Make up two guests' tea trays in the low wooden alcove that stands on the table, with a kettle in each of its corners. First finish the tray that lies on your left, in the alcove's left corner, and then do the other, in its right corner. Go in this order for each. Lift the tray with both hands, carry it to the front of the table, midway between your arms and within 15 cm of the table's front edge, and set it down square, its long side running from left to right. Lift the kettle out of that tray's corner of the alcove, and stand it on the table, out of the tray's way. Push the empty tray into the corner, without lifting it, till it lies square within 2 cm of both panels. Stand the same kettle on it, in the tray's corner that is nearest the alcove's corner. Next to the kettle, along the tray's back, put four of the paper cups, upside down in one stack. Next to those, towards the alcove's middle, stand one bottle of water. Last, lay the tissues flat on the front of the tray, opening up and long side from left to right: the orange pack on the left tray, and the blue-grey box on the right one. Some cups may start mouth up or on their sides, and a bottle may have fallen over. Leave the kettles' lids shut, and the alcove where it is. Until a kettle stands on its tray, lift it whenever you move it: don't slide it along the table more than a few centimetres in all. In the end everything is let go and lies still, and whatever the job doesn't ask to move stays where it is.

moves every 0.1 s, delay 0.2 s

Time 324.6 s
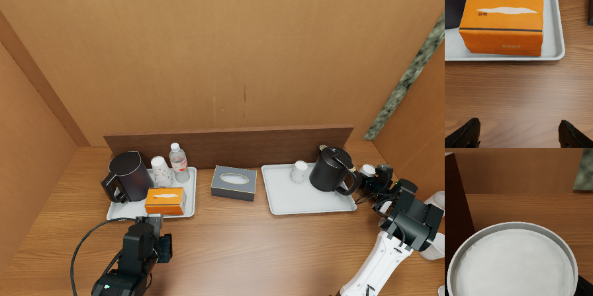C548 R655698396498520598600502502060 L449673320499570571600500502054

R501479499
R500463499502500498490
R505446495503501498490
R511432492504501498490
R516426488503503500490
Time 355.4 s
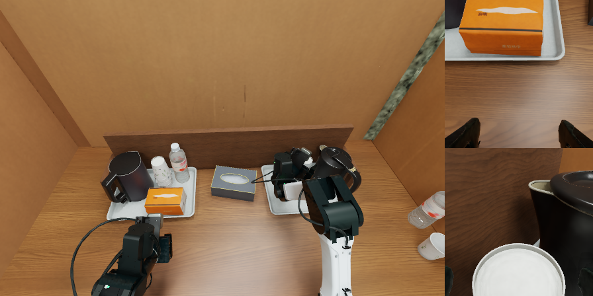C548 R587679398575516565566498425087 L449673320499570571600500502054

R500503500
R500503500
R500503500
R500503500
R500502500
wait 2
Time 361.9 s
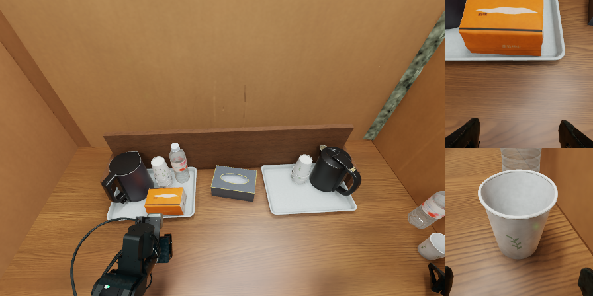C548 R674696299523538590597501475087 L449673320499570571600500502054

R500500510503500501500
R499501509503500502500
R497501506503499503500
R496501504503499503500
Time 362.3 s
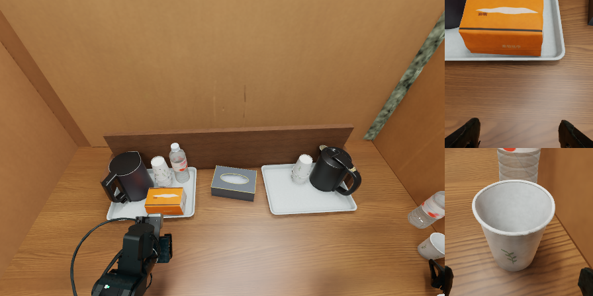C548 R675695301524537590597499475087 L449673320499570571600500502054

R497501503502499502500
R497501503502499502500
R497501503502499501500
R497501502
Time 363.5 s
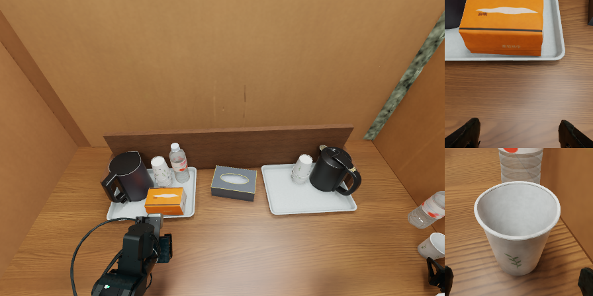C548 R675695303523536591597502475087 L449673320499570571600500502054

R502508512500500501500
R504516523500499502500
R505519532500500504500
R508517533499501505500
R513510528498503504500
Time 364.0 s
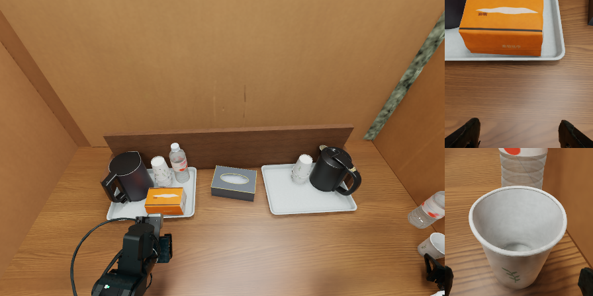C548 R676697308522533592597498478087 L449673320499570571600500502054

R517506523498504502500
R516501511498505501500
R512498501498505501500
R511496496498505500500
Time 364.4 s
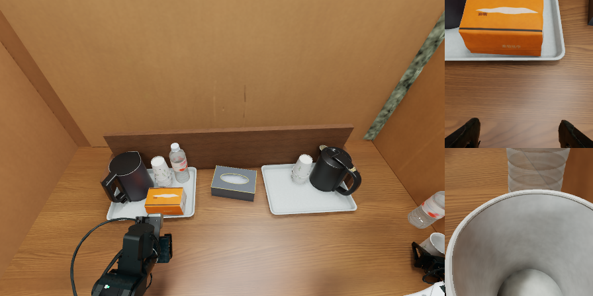C548 R676702318519534592598502480087 L449673320499570571600500502054

R511496496498504498500
R510496496498504498500
R510496496498503498500
R509496496498503498466
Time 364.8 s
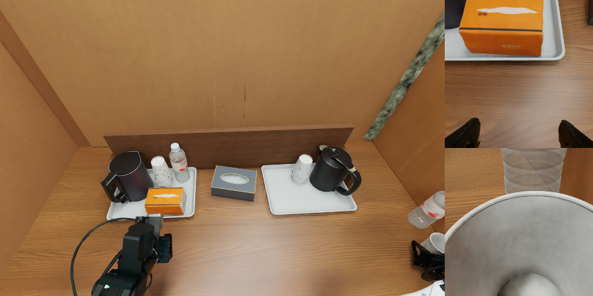C548 R677702319519534592597504478087 L449673320499570571600500502054

R509496496498503498466
R508496497498503498484
R507495498499502498494
R507495498499502498494
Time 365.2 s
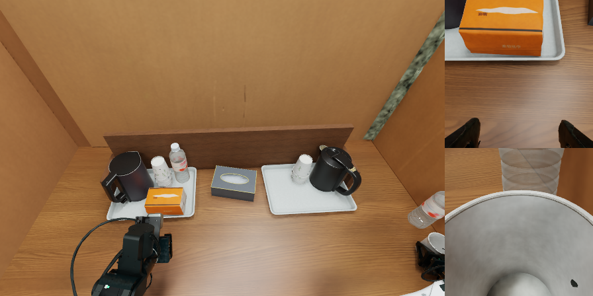C548 R677702319520535592597504477060 L449673320499570571600500502054

R507495498499502498494
R507479499499501497504
R507463500500501495500
R508453502500499492500
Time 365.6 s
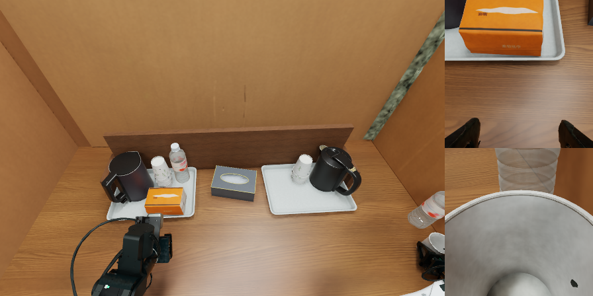C548 R678702318521536591597504476060 L449673320499570571600500502054

R509450504500497490500
R501463505497495491500
R492476504495493492500
R487485505493492491500
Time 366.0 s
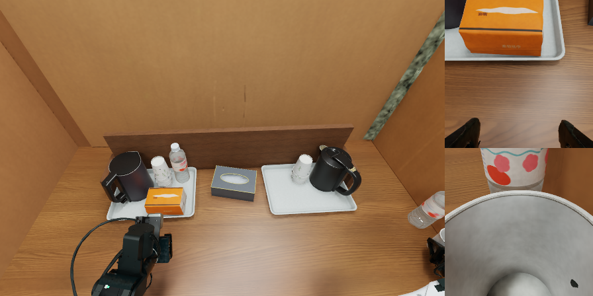C548 R680691318523538589597501474060 L449673320499570571600500502054

R487486507492491489500
R486486508490489488500
R486485508489488487500
R485486507488487485500
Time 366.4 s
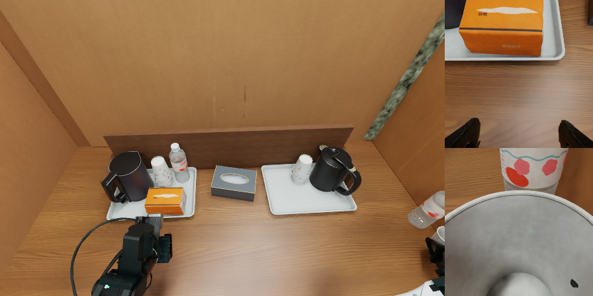C548 R676691318519546587598500479060 L449673320499570571600500502054

R483487507487487485500
R480489507485486485500
R478490508483485485500
R478491507482484485500
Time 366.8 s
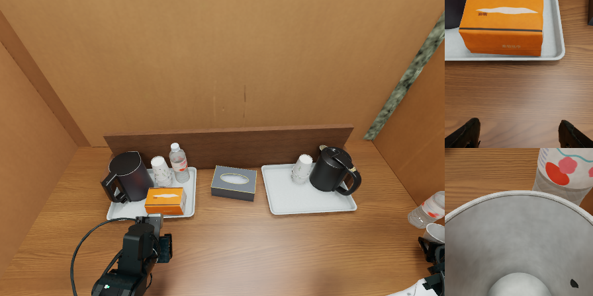C548 R668690319511560579599492491060 L449673320499570571600500502054

R478491507482483485500
R478493506481484485500
R477494505481484486500
R476495504481484487500
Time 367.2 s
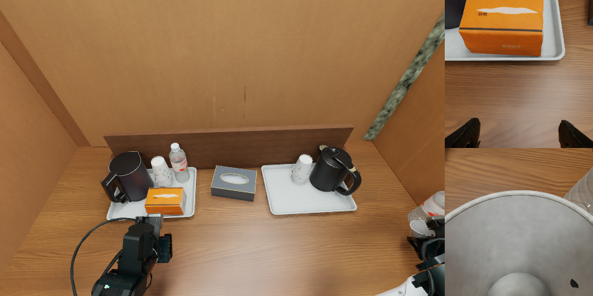C548 R659689321506575565598484509060 L449673320499570571600500502054

R475497503480485489500
R475498503480485489500
R475497503480485490500
R476496502480485490500
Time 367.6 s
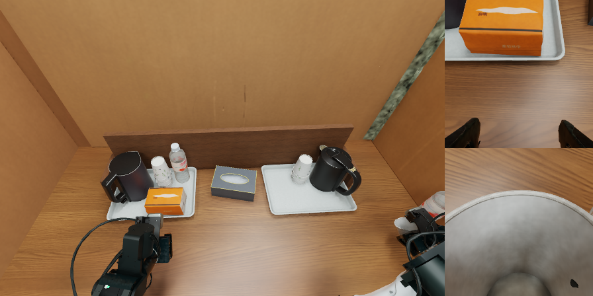C548 R650689322504588547594481528060 L449673320499570571600500502054

R477496502480486489500
R478495503481486489500
R478494503481487490500
R477497502480487491500
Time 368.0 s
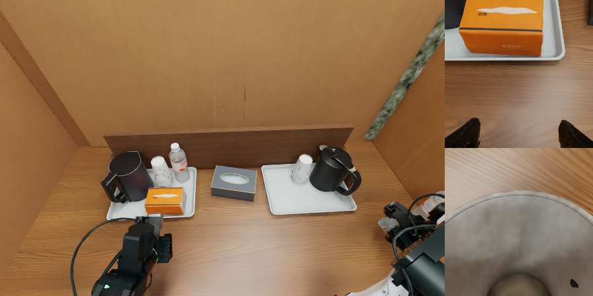C548 R641689323505596527587482546060 L449673320499570571600500502054

R478498503480488491500
R478503502479488492500
R478509501479488493500
R481516499479490494500
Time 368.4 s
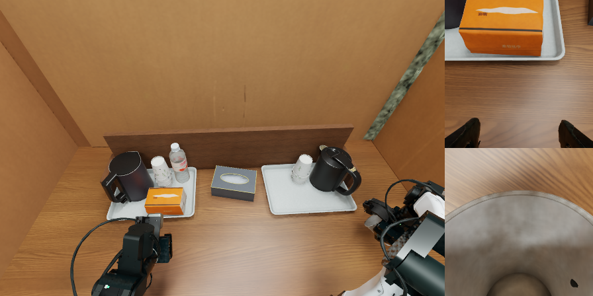C548 R633689324509599508579488560060 L449673320499570571600500502054

R482524497479491496500
R488529494485495498500
R492530492490497500500
R493531489493499502500
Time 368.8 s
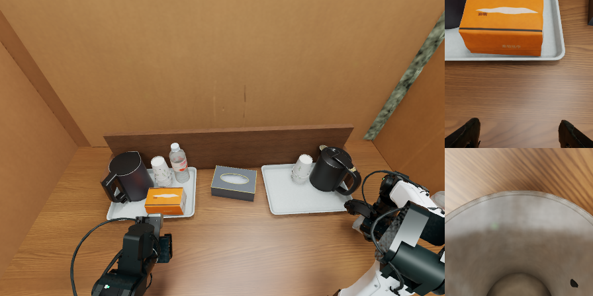C548 R626693325515598489571497571060 L449673320499570571600500502054

R490531488493499503500
R490530490494499504500
R490526492495499504500
R490524493496499504500
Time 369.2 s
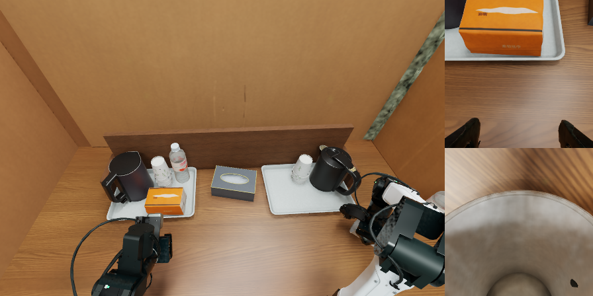C548 R626699324517597484570499571060 L449673320499570571600500502054

R490523493496499504500
R490521493496499504500
R491515494497499503500
R493509496498499503500
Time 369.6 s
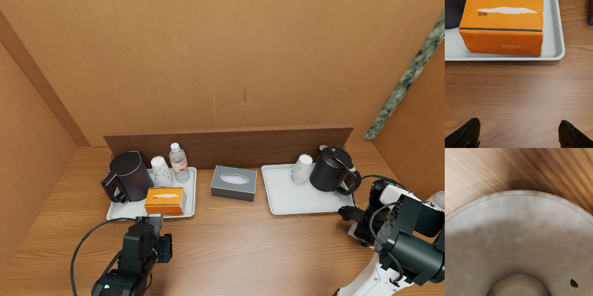C548 R626702324517597484570499571060 L449673320499570571600500502054

R493508496498499503500
R493508496499499503500
R493508496499499503529
R493508496498499503529
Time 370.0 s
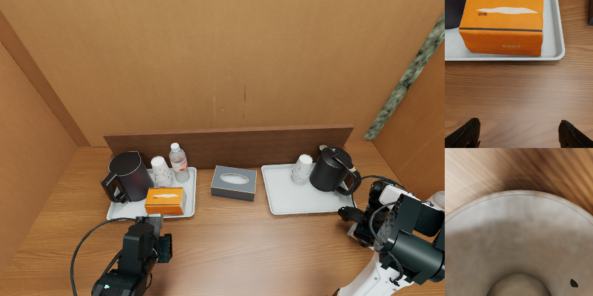C548 R626703324517597484570499571060 L449673320499570571600500502054

R493508496498499503516
R493508496498499503500
R493508496498499503500
R494507497499499503500
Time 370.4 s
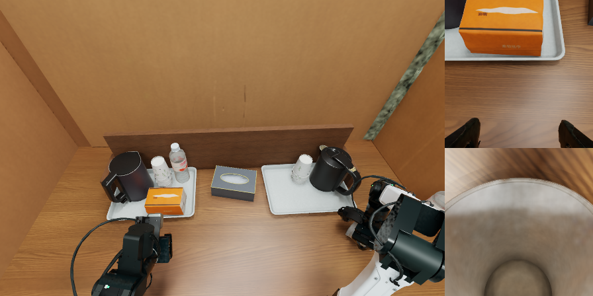C548 R626703324517597484570500571087 L449673320499570571600500502054

R496506499
R497504500
R497503500
R498502501
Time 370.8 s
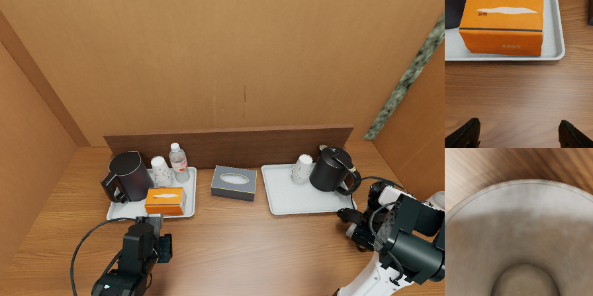C548 R625704323516597482570501571087 L449673320499570571600500502054

hold
hold
hold
hold
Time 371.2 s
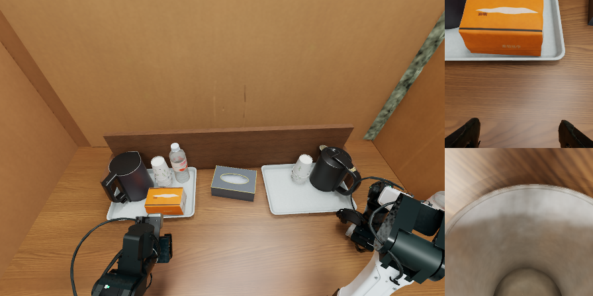C548 R625705323515597483570502571087 L449673320499570571600500502054

hold
R500479506502499498500
R499459513504499497500
R500453515506507497500
R504452519510516495500
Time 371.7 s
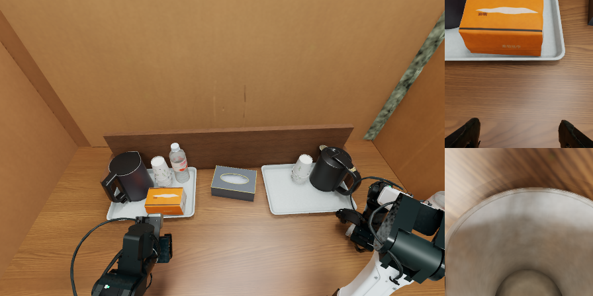C548 R623703322513597480569506572087 L449673320499570571600500502054

R506464511509524496500
R506474505507528498500
R506478502506531499500
R507480501506532499500
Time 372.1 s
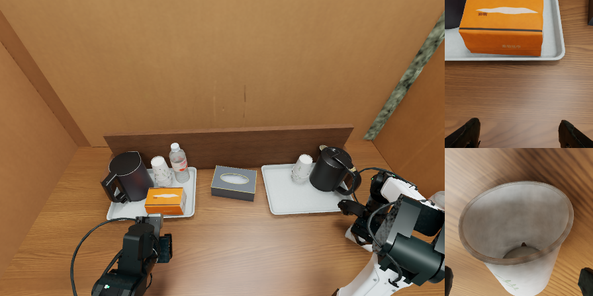C548 R622694325511598481579503562087 L449673320499570571600500502054

R508483499505533500500
R507486498504533501500
R506487498503533502500
R506487498502533502500
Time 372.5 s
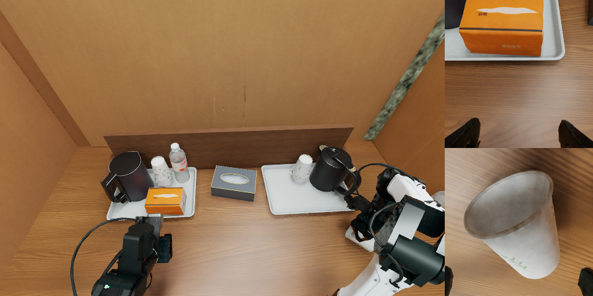C548 R622690324505598481593503538087 L449673320499570571600500502054

R506486498502533502500
R507485498502533502500
R507485498502533503500
R508486498501533503500
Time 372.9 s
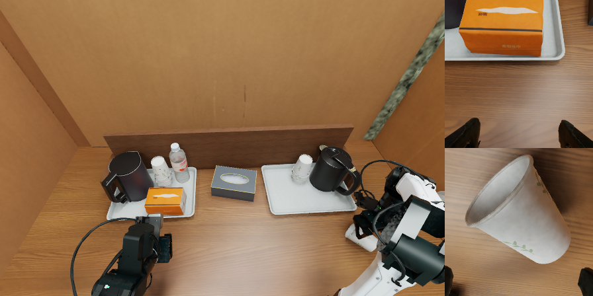C548 R622688321495598480599507509087 L449673320499570571600500502054

R508486498501533503500
R508487498500532503500
R509486499500532503500
R509487499500532503500
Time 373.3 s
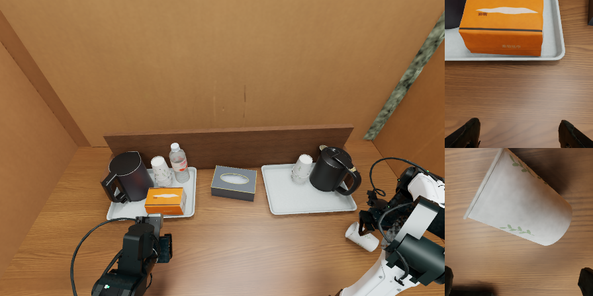C548 R623685319484597482597512480088 L449673320499570571600500502054

R510487499500532503500
R510487499500532503500
R510487499499532503500
R510487499499532503500
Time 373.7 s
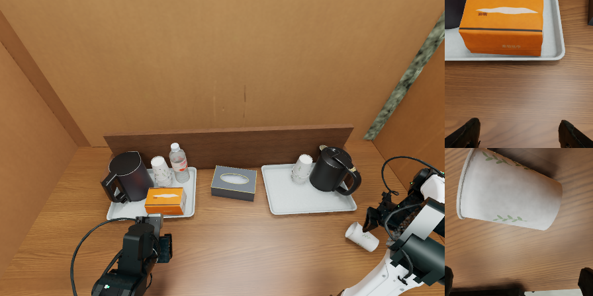C548 R624683318476596485589516456088 L449673320499570571600500502054

R511488499499532503500
R511488499499532503500
R511488499498531503500
R511488499498531504500
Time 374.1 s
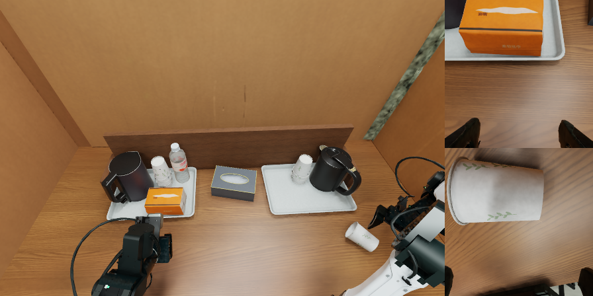C548 R626681317468594491572518433088 L449673320499570571600500502054

R512489500498531504500
R512489499497531504500
R512490500497531503500
R512490500497532503500
